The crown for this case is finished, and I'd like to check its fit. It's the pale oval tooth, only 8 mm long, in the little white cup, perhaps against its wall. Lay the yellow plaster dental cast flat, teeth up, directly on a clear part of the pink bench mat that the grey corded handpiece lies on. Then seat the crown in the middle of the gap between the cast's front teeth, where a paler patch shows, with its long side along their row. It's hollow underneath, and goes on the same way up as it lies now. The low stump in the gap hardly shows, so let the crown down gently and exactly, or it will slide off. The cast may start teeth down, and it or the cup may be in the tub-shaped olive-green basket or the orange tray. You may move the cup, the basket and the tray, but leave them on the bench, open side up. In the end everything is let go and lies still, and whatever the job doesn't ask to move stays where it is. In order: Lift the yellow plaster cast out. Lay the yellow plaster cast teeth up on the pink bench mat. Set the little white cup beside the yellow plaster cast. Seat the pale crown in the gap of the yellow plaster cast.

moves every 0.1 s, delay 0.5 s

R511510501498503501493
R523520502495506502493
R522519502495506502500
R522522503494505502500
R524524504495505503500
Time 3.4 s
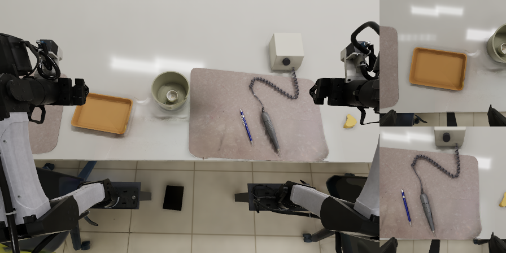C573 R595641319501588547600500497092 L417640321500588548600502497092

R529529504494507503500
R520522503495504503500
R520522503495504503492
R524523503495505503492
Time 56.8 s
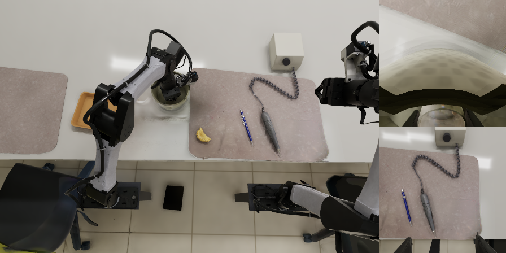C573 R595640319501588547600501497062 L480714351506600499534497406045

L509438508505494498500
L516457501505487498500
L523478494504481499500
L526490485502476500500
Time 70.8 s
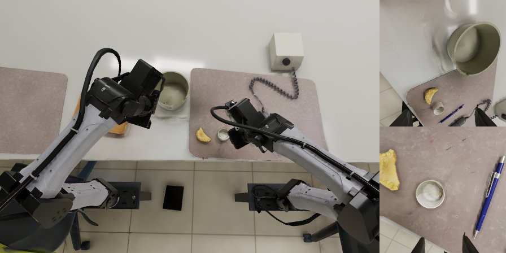C573 R538698304487596523587500550035 L464663317508594532523467591065

R498503497 L471486498503494498500
R498503497 L473483500504494497500
R498503497 L469481501504493497500
R499503497 L463477501505491497500
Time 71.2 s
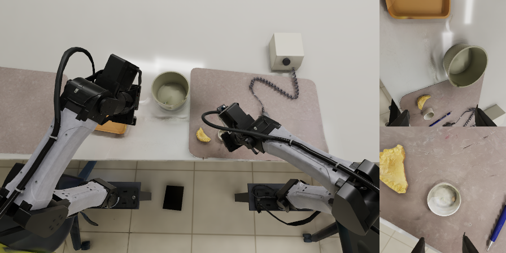C573 R536701303487597521586500551035 L452659318506593536510464593065

R500503498 L473481500505495497500
R501502499 L474481500505495497500
R501501500 L472482500504495497500
R500500501 L470481500505494497500
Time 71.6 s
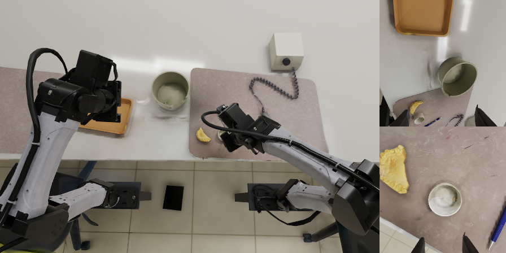C573 R535701303487597521586500551035 L443655319504592538499462593065

L475484500504495498500
L486490499502499498500
L488491500502499499500
L488493500502499499500
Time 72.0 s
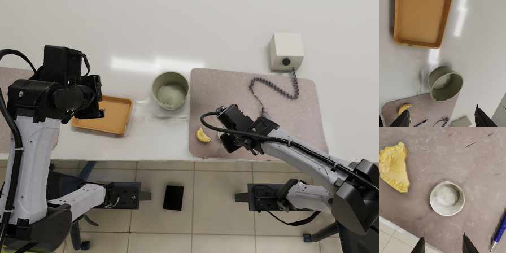C573 R535702302488597520586500551035 L432649320503590543488458590065

L487493501501498499500
L489494501501499499500
L490495502501499499500
L491497501
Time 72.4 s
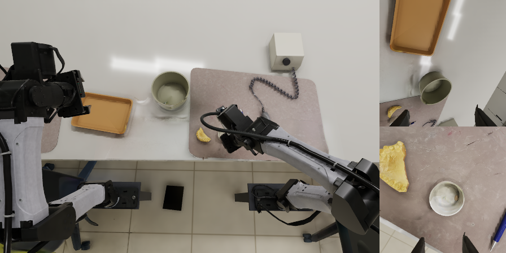C573 R535702302488597520586500551035 L424644320501589546480455587065

L491497501500499499500
L491497501
L493497501500500499500
L496499501
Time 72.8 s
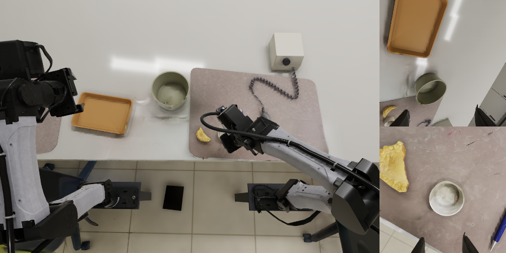C573 R535702302488597520586500551035 L421642320501588548477454585065

L498500501
L498501501
L498501501
L498501501
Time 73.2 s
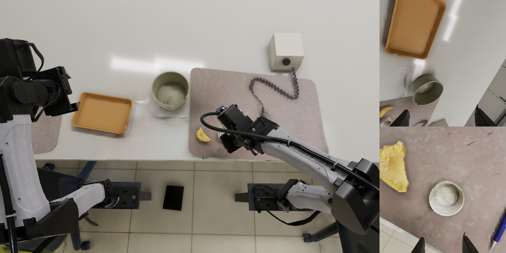C573 R535702302488597520586500551035 L418641321501588548474453585065

hold
hold
hold
hold
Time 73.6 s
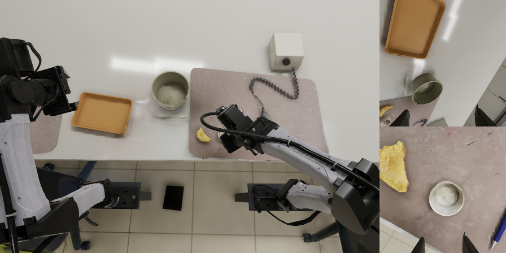C573 R535702302488597520586500551035 L418641321501588548475454585065

hold
R501498507500500496500
R502497513499501491500
R505495521499502486500
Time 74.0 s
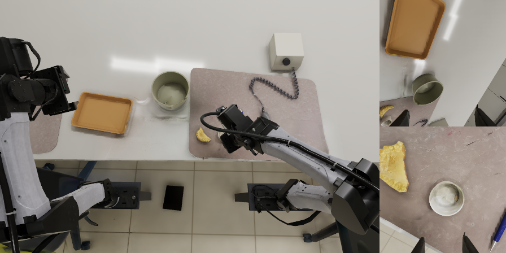C573 R535702302488597520586500551035 L418641321502588548475454585065

R507495526500502483500
R507496521501502487500
R508499518501502489500
R509502517499502489500
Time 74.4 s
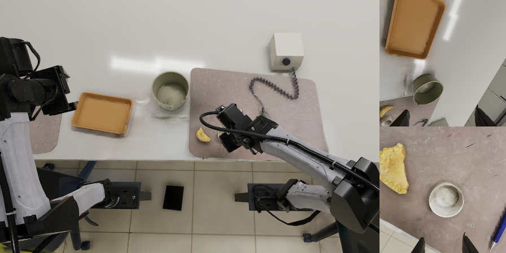C573 R535702304493598518586496551035 L418641321502588548475454585065

R508503513499502491500
R507507508499502495500
R507508504499501497500
R507509502498502498500
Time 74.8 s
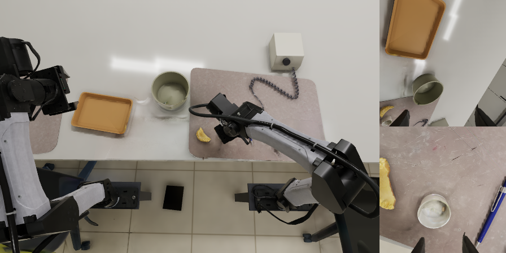C573 R535701310506598517586486550035 L418641321502588548475454585065

R506510501497502498500
R505510500497501498500
R505511500497501499500
R504511500497502500500
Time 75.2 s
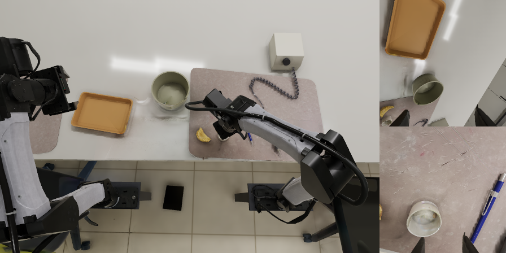C573 R536702313512598516585482549035 L418641321502588548475454585065

R505509499497502500500
R505508496497501499500
R505506496497501500500
R505506495497501500500
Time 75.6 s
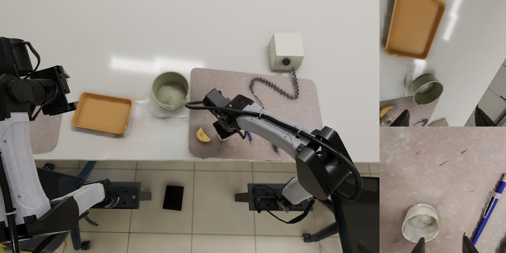C573 R536705313513598514586481548035 L418641321502588548475454585065

R505506495497501499500
R506506495497501499500
R505506495497501499500
R505505495
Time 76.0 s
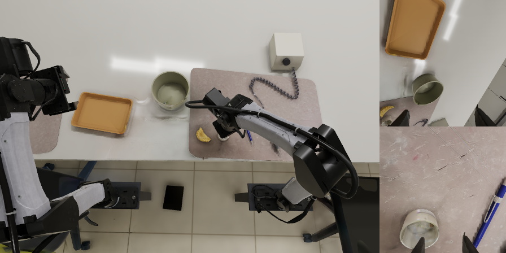C573 R536706314513598515586481548035 L418641321502588548475454585065

R503503496
R502502498
hold
R503503500
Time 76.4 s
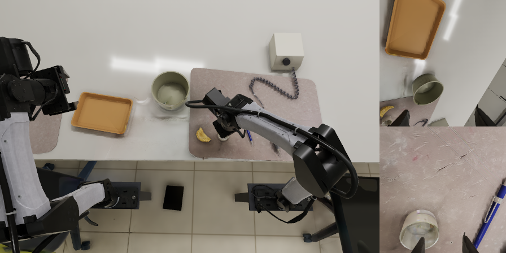C573 R537706314513598514586482547035 L418641321502588548475454585065

R505506501498501499500
R506507502498502498500
R505507503498501498500
R502504502
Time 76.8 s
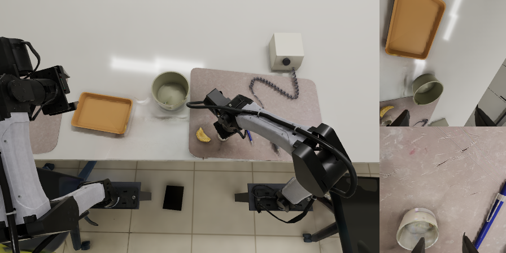C573 R537707313514598512586482547035 L418641321502588548475454585065

R500504502
R499505502499500499500
R499507502
R499508502
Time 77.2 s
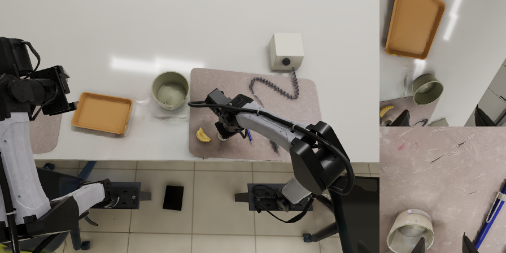C573 R539710313516598509587482546035 L418641321502588548475454585065

R498503503
R499501502
hold
hold
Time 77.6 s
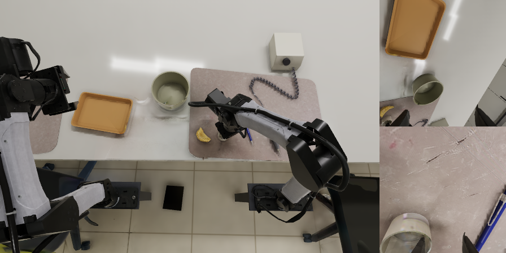C573 R540712313517598507587481546035 L418641321502588548475454585065

R499500502
R499500502
hold
hold
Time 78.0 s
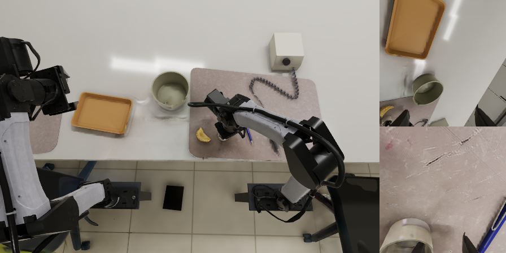C573 R540713313517598507587482546035 L418641321502588548475454585065

R500501501
R501502502500500499500
R501503502
R501503502
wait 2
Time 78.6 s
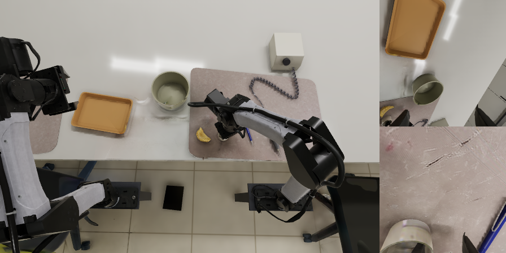C573 R540713313517598507587482546035 L418641321502588548475454585065

hold
hold
hold
R501500500499500499518
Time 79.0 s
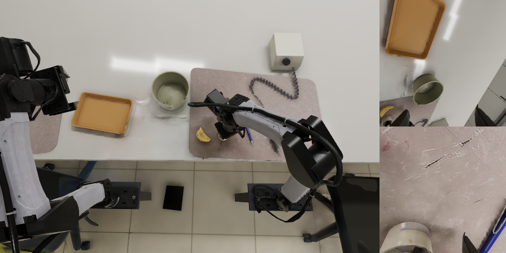C573 R540714314517598507587481546035 L418641321502588548475454585065

R502499499499500499518
R500499499499500500527
R497500497498500501519
R494502495498500502509
R491503493497499503500
R491503493497499503500
R491503493497500503500
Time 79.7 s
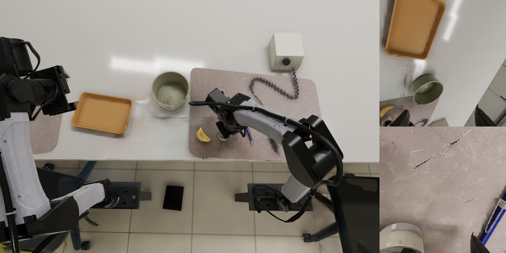C573 R542713315521597508587478545062 L418641321502588548475454585065

R491503493497500503500
R491503493497500503500
R491503493497499503500
R491503493497499503500
R492503493497500503500
R491503493497500503500
R491503493497500503500
R491503493497499503500
R491503493497499503522
R492503493497500503522
R491504492496500503511
R491505490496500503500
R492505491496500503500
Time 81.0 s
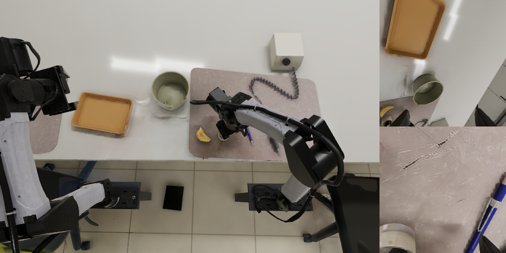C573 R543712316522597509586477544075 L418641321502588548475454585065

R492505491496500503500
R492505491496500503500
R493504492496500502500
R494504492497500502500
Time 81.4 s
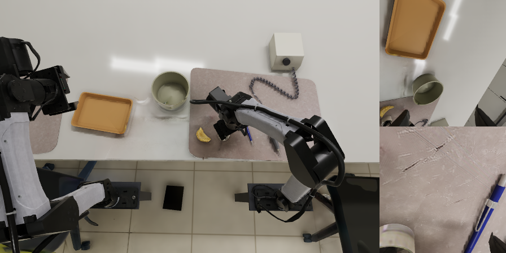C573 R543712316521597510586477544091 L418641321502588548475454585065

R494503493497500502500
R494502493498500502500
R494502493
R494502494
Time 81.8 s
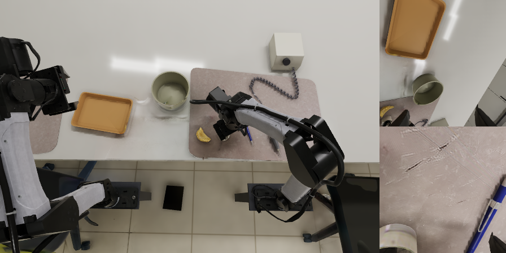C573 R543713316521598508587478545091 L418641321502588548475454585065

R494502494
R498500496499500501500
R501498498500500499500
R499493499502500501500
R498488500503500502500
R498487500503500502500
R498486500504500502500
R498483500504500503500
R499480500505500503500
R501473501506500504500
R501469501507500504500
R498471493508502507460
R494476485508504510460
R492480479507506512460
